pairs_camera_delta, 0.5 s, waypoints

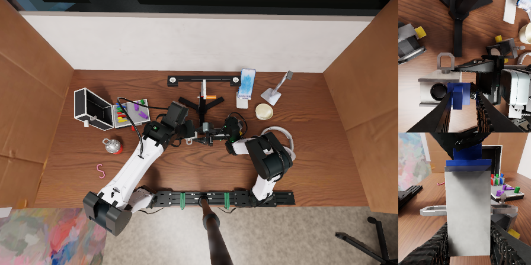R -26 14 815, -100 5 5, -3 -95 31, 36. L -39 -10 737, 37 -3 93, 92 -17 -37, 25. Camera 902, 2 -33 -94

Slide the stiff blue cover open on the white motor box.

R: position x=+0 y=-1 z=+0 rotation rx=+0.0 ry=+0.2 rz=+0.3 grip=-36 | L: position x=+4 y=-2 z=+3 rotation rx=-0.3 ry=+0.5 rz=+0.0 grip=-1
